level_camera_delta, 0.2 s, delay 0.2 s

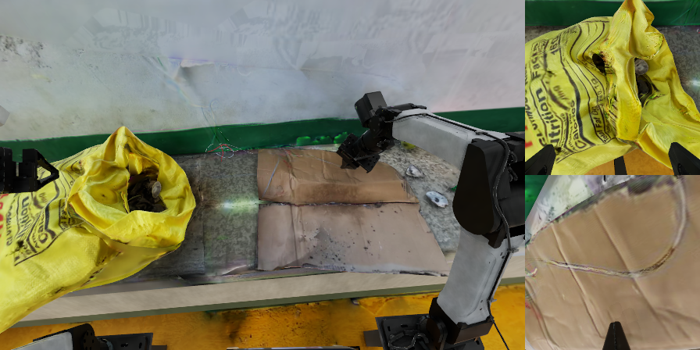R 231 637 445, -24 96 17, 75 29 -60, 0. L -419 375 245, -2 88 48, 100 -1 6, 95. Camera 692, -1 84 54, 100 2 0

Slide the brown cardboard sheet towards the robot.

R447481513509534508501
